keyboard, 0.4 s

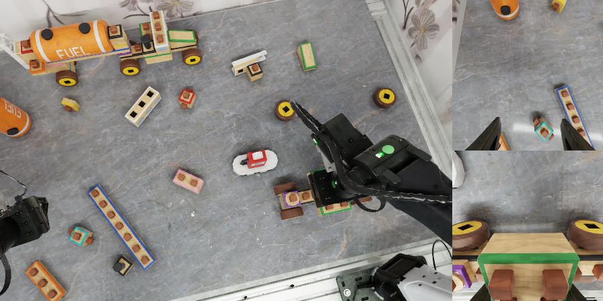R 220 678 99, 1 100 -1, 98 0 21, 63. L -373 603 53, -16 87 47, 95 0 32, 65. Camera 759, 0 96 27, 100 0 0

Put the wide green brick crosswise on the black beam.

R> a7 r16 w11 i3 j2 x41
